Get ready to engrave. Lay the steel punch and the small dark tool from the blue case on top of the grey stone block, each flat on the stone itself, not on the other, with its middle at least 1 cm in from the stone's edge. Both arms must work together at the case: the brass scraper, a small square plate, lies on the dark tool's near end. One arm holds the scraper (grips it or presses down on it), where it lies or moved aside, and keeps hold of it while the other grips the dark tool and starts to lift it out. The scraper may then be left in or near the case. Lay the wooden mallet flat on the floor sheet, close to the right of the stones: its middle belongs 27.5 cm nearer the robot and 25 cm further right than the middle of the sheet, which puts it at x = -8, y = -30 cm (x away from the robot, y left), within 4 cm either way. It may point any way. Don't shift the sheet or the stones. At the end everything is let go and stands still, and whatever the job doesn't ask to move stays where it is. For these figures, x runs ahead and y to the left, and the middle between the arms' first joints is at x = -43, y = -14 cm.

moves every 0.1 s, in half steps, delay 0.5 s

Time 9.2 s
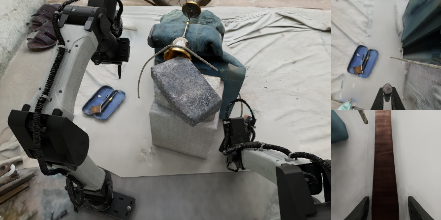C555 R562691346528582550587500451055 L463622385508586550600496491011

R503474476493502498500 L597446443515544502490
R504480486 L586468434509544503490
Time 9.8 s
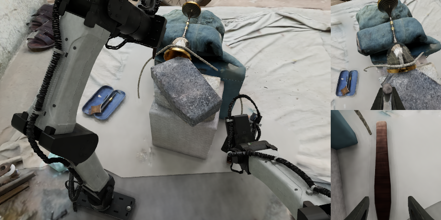C555 R561679341529581551587500451055 L494594374533574559589496455011

R501486502 L563488453507534496490
R501496497 L552484465506528494490
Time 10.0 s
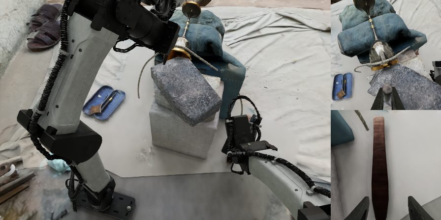C555 R562680340529582549587499450055 L501594367539575554583497444011

L546482473506526492490
L531478484507518489490
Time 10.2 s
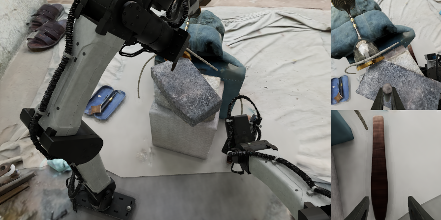C555 R562679340529582549587498450055 L507594362543576549576499436011

L519470492509514489490
L511468496509510487490
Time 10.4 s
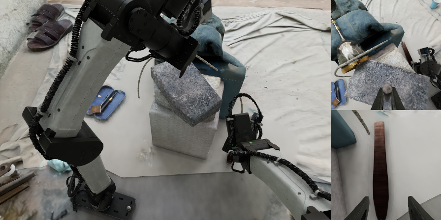C555 R562677340529582550587499450055 L513595357546577545570499429011

L511468496509508487490
L511468496509508487490
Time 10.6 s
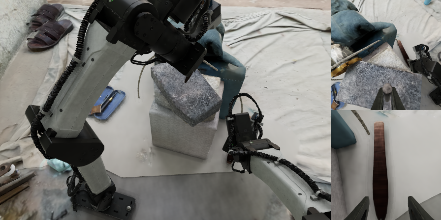C555 R562676340530582550587499450055 L516596354548578541566500425011

L510468499509508487490
L510468499509506489490
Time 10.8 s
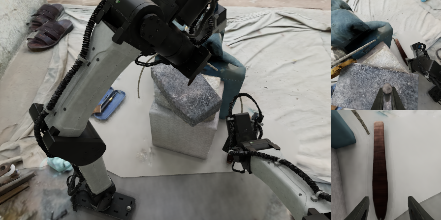C555 R562676340530582549587499450055 L518597353548578539564500423011

L509468501509504489490
L505472503509502489490
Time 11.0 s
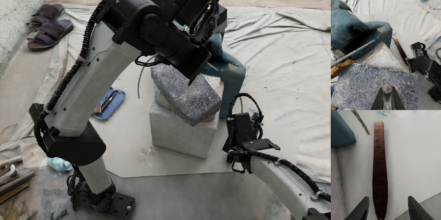C555 R562676340530582549587499450055 L518597352549578539563500422011

L505482503506502492490
L501490502
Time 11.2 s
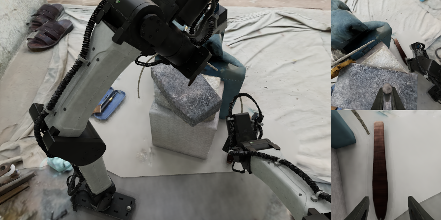C555 R562676340530582549587499450055 L518597352549578538562499422011

L497496499
L495498497
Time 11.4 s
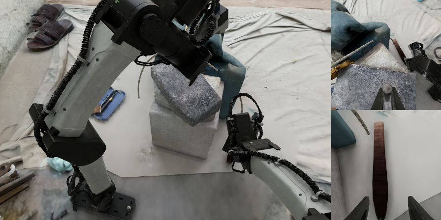C555 R562676340530582549587499450055 L519596352551577538561499421011

L495500497
L496504499
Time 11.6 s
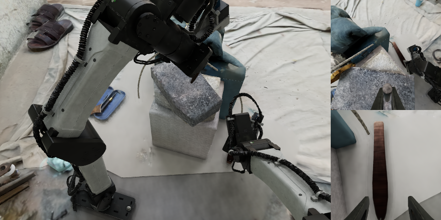C555 R562676340530582549587499450055 L519594352553575539560499420011

L498508501
L500508500
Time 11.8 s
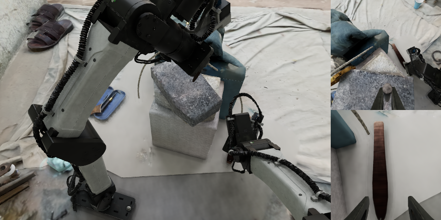C555 R562676340530582549587499450055 L520594352554574540560499420011

L500504500
hold
